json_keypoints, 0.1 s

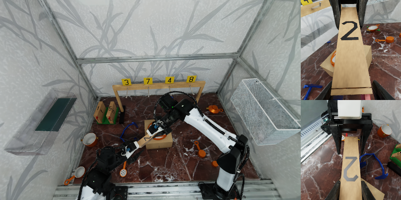R 235 52 257, -26 67 -69, 79 56 24, 28. L 198 129 192, 59 -76 -27, -80 -54 -24, 59. Camera -54 50 869, 65 1 -76, -2 -100 -3
{"right": {"points": [265.9, -29.0, 340.0, 215.8, 38.8, 251.3, 253.6, 65.2, 262.9]}, "left": {"points": [126.3, 220.4, 224.7, 165.7, 108.0, 182.6, 229.3, 151.0, 201.8]}}

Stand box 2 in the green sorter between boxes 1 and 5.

{"right": {"points": [265.8, -28.9, 340.1, 226.9, 46.4, 254.5, 242.8, 57.5, 259.4]}, "left": {"points": [133.0, 214.4, 215.5, 175.5, 102.4, 174.8, 238.5, 147.7, 195.1]}}
